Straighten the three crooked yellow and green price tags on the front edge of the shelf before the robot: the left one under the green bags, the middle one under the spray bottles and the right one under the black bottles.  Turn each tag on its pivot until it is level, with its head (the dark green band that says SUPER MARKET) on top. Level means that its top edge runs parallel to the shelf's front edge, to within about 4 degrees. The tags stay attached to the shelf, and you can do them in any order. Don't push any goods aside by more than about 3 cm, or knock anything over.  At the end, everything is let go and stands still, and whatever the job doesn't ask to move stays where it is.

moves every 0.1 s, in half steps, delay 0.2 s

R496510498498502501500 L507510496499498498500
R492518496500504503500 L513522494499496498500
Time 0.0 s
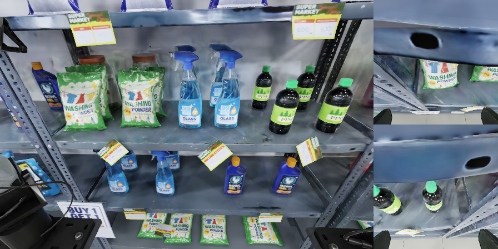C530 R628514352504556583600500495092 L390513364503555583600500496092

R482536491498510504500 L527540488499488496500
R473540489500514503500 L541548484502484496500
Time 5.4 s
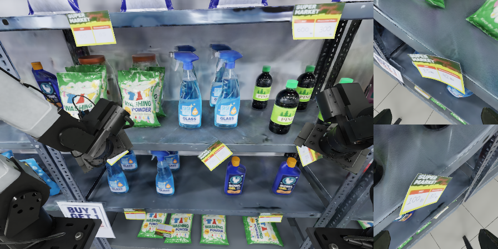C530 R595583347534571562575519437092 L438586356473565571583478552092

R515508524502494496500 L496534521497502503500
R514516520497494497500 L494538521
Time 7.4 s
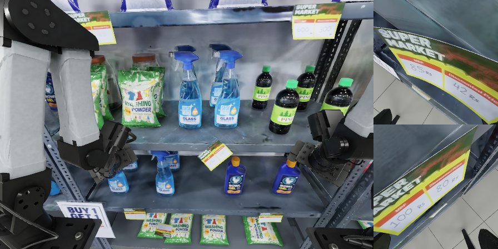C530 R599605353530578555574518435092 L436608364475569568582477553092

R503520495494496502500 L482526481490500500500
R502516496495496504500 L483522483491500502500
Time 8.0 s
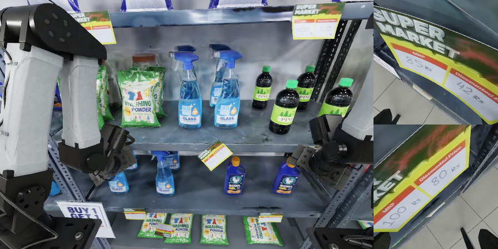C530 R600608353530579554574517434092 L435611364476570567582478552092

R497502503 L489510483493500501500
R497502503 L489508483494498502500
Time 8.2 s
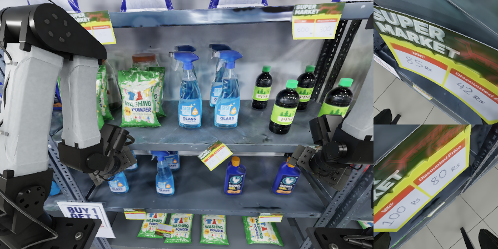C530 R600608353530579554574517435092 L435611364476570567582478552092

R497502503 L489508483494498502500
L489506483494498502500
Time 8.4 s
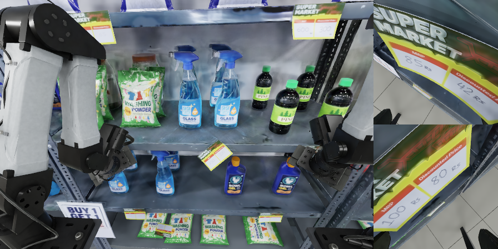C530 R600608353529579554574517435092 L434611364477571567582478552092

L491506486
R501498504 L491504489
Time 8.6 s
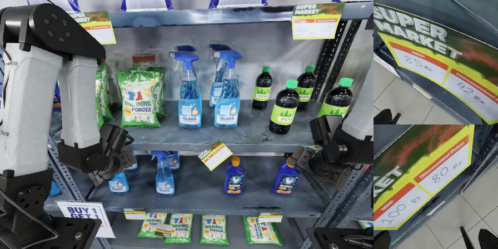C530 R600609352528579554575517436092 L434611364477571567582478552092

R501498504 L491502489
R501498504 L492502491
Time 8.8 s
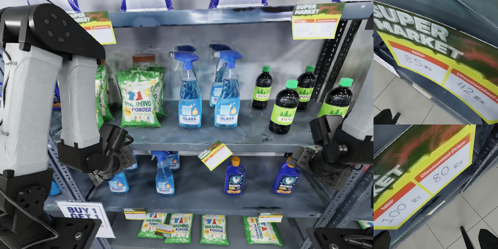C530 R600609353528580554575517436092 L434611364478571567582477552092

R501498504 L492502491
R501498504 L492502491
R501498504 L492502491
L492502491
L492502491
L492502491
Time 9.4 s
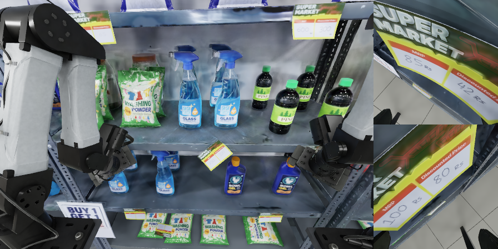C530 R600609353528579554575517436092 L434611364478571567582477552092

L492502491
L492502491
L491508492
L488514492500498503500
L487518490
L490512490
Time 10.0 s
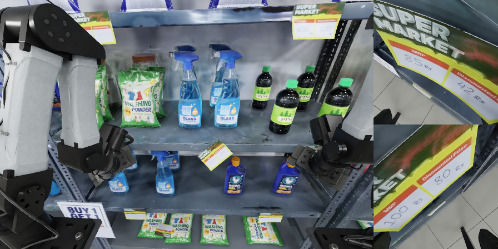C530 R600609353528579554575517436092 L434611364478571566582477552092

L497500503
L511490522509502498500
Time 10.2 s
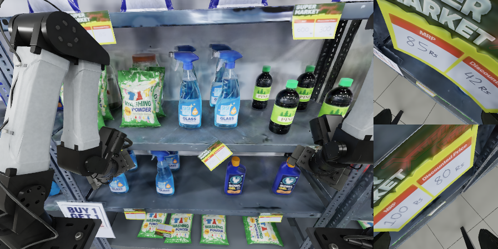C530 R600609353528579554575517436092 L432614361476573564582481554092

L513490523509502498500
L513492523509502498500
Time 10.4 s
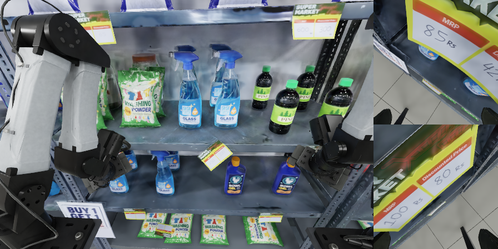C530 R600609353528579554575517436092 L431615359474574562582483555092

L512492521509502498500
L512494518506504498500
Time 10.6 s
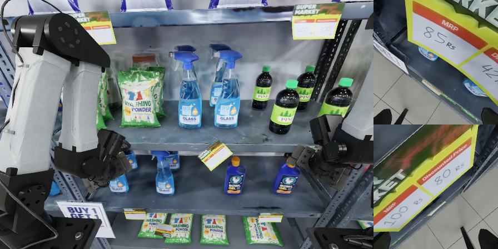C530 R600609353528579554575517436092 L431614359474573563582482555092

L510496512
L509498511
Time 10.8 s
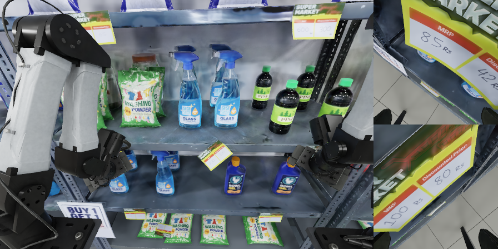C530 R600609353528579554575517436092 L431614360474572564582481555092

L508498509
L508498509
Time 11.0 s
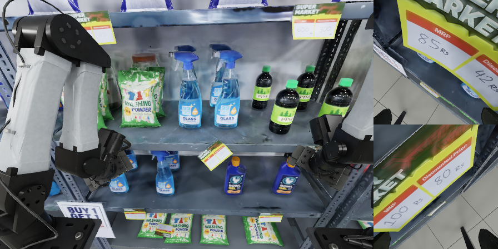C530 R600609353528579554575517436092 L431614361474572564582481554092

L506498508
L506498508
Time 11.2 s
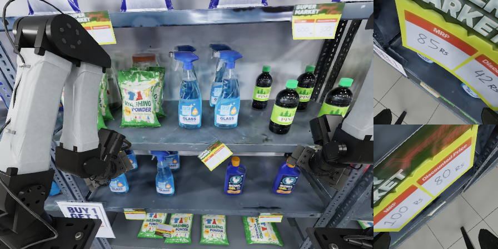C530 R600609353528579554575517436092 L431614361474572564582482554092

L504498505
hold
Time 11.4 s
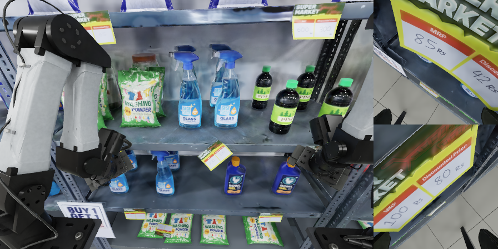C530 R600609353528579554575517436092 L432614361475572564583481553092

hold
hold
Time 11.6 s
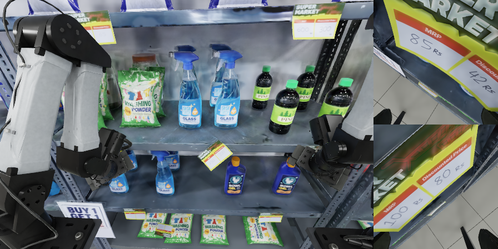C530 R600609353528579554575517436092 L432614362476572565583481553092

R493500501500498500500 L501498502
R484500503500494500500 L506498501
R480498501500492500500 L507498499502502499500
R476498499497492500500 L506500495
R472490484491490502500 L506504488496504501500
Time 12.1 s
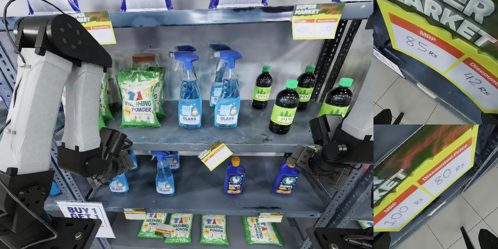C530 R600609353528579554575517436092 L433613363476571566582479553092

R468478477488490504500 L507506484494506502500
R455458483491480502500 L507506484494506502500
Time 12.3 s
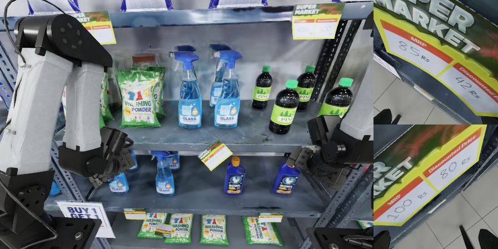C530 R598610352526581552577515437092 L434613364476570567582478552092

R439454482493468501500 L506506482493506501500
R426456488497460497500 L504506479490504500500
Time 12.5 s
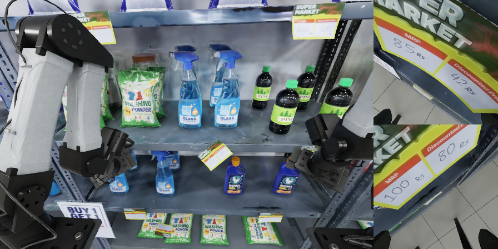C530 R596608348525585547578511439092 L435613364477570568583478551092

R420458493502456496500 L503504475486504499500
R418464495504454492500 L506496472483502498500
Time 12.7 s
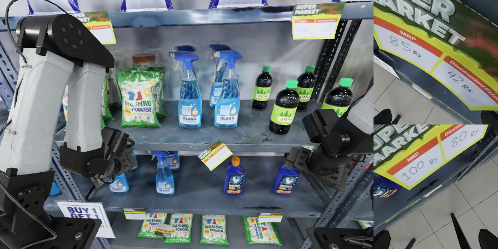C530 R591605346521586546583509445092 L435613363478570567584478550092

R419466496508456488500 L510488474484502493500
R422468499513456484500 L514480473484504490500
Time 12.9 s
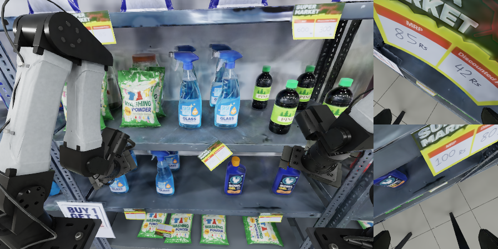C530 R584602345516586548589508456092 L435614361477573564584482551092

R428468500516458482500 L516478472486504489500
R430470500519460479500 L517470470487504487500
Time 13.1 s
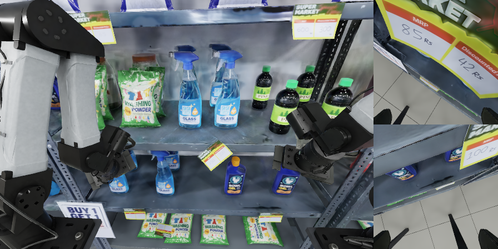C530 R577599345511585551595507468092 L435613359476576560584484553092

R432472502522462479500 L516468466487502490500
R431472507522462479500 L516462469492502491500
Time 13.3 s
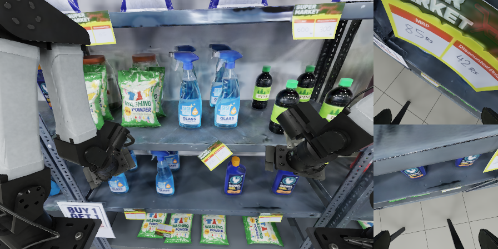C530 R570597346507583556598505481092 L435610358478579558583485553092

R432472509520462481500 L514458473496502493500
R429474511514462479500 L509456477501502494500
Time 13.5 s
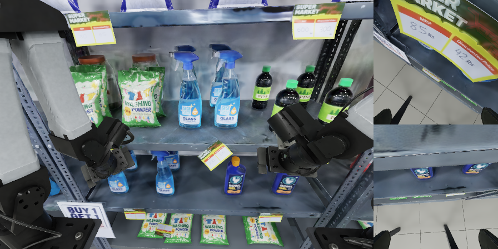C530 R563595346503579561600501493092 L436607355478581555583486553092

R423470516510460481500 L506456479502502496500
R420470519508460481500 L503456482506502498500
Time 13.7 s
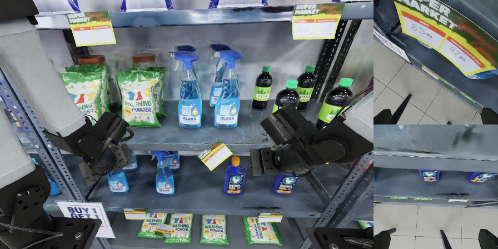C530 R558594346500577564600497504092 L437603354480581555583485553092

R422476512505458481500 L499456483508500501500
R448486506503470485500 L496474485505500503500
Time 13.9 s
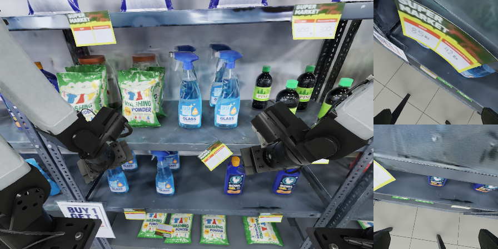C530 R551591348496575566599494514092 L438599353481580556584483552092

R451488506501470486500 L491478486507498505500
R451492504501470486500 L489482483505498506500
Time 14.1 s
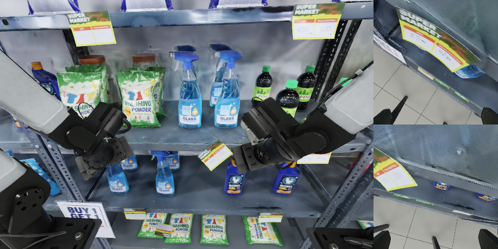C530 R545589349492575566597489523092 L438594353482578560584480551092

R441490504501468489500 L490476485505500506500
R456494500501476492500 L490488485502500506500
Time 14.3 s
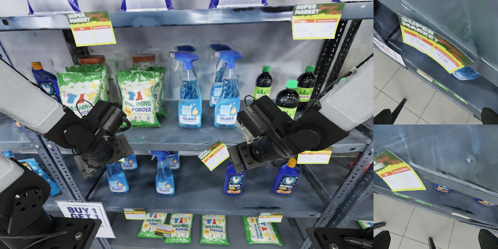C530 R543589350491575566595486529092 L439592353481577561584480551092

R462496498499478493500 L491492486502500506500
R466498497498480494500 L491496486
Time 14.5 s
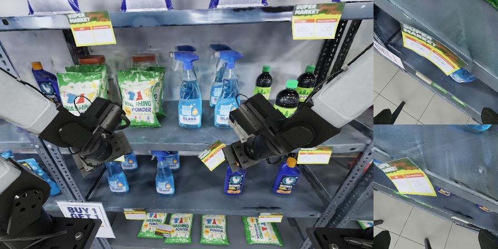C530 R539588351489574566592483535092 L438590353481575564584479550092

R463496499498480494500 L490494485501500504500
R465496498499482496500 L491496486501500504500
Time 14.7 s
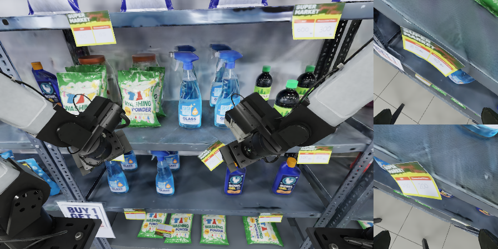C530 R537587351487574566591482538092 L438588353480573565584478550092

R466498497499482496500 L491496486501500504500
R469498494499484496500 L489502483498500507500
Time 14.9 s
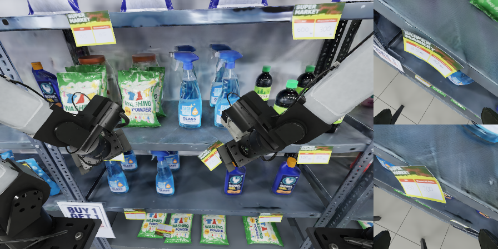C530 R535587352486575565589480541092 L438587353480572566584478550092

R468498495497484497500 L490500485498500507500
R471498496497484497500 L490502485498500507500
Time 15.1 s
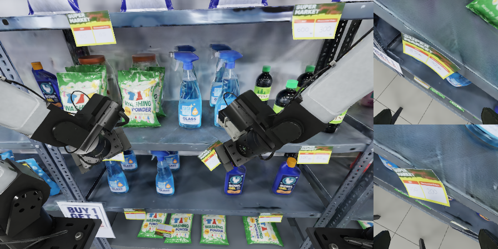C530 R533587352485575565587479544092 L438586353480571567584477549092

R475498495499488498500 L491504486
R481500492499490498500 L493506488
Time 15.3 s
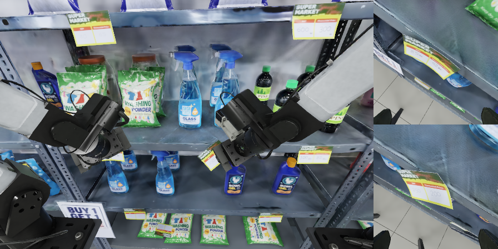C530 R532586352484575564586479546092 L438585353479570568584478549092

R485502491497492500500 L491508486
R486502493497494500500 L491510486
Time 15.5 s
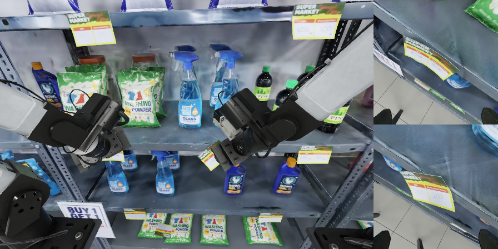C530 R531586352484575564585478547092 L438585353479570568584477549092

R486500493497494500500 L493508488
R488500494498494501500 L494508489
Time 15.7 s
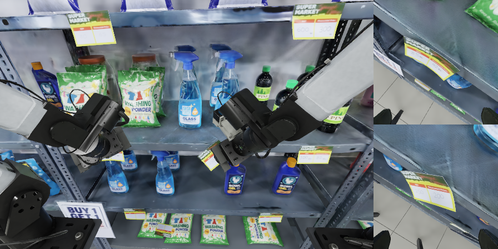C530 R531586352483575564585478548092 L438585353478570568584478549092

R489500496 L495508491
R493500498 L496508493
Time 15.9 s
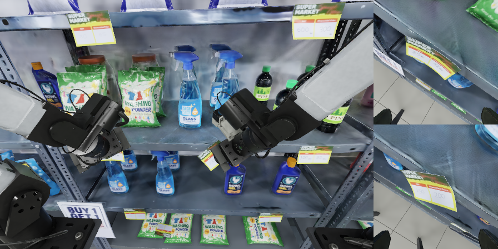C530 R530586352483576563585478549092 L438585352478570568584479550092

R496500498 L496508493
L495508494
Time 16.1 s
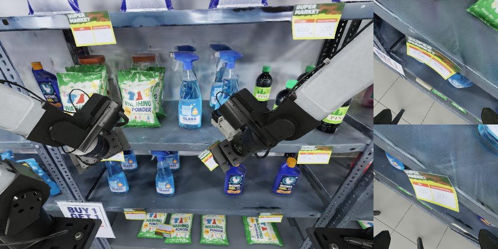C530 R530587352482576563584479550092 L438585352478570568584479549092

L496504495
hold
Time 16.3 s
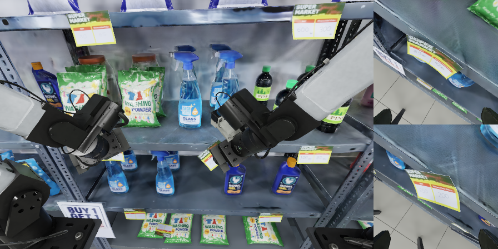C530 R530587351482576562584479550092 L438585352478570567584479550092

hold
hold
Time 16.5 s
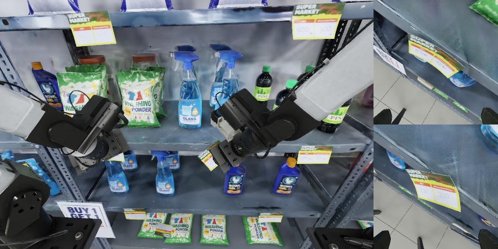C530 R530587351482576562584479550092 L437586351478571567584480550092

hold
R498504507503500500500
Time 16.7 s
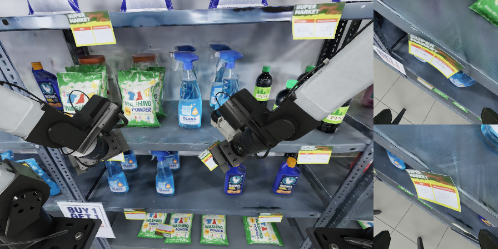C530 R530587351482576562584479550092 L437585351478571567584480550092

R494510515
R493522523507500499500
R493530532507500499500
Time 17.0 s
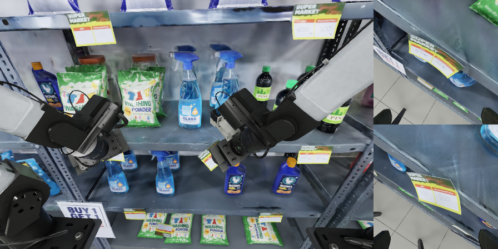C530 R529586352481575563584479550092 L437585351478571567584480550092

R496534529507502499500
R503538526505502496500
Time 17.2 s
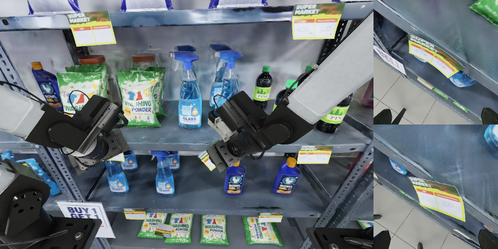C530 R526588354479573565584479551092 L437586351478571567584480550092

R504536517505504496500
R507534512502504496500
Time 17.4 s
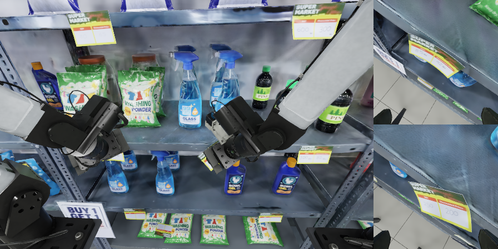C530 R525591356478571566583479551092 L437586351478571567584480550092

R511536507499504496500
R514538504498504494500
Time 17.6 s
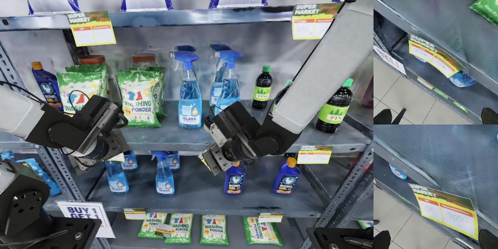C530 R524594357477571567583479551092 L437586351478571567584480550092

R514546504496504495500
R512552506496504495500
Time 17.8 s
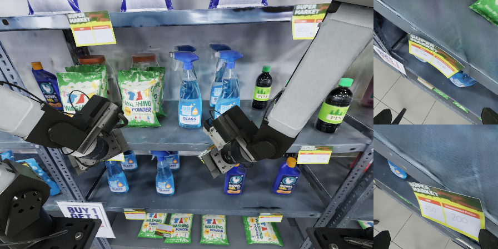C530 R524597357477571567583478551092 L437586351478571567585480549092

R509554505496504495500
R508548506497504497500
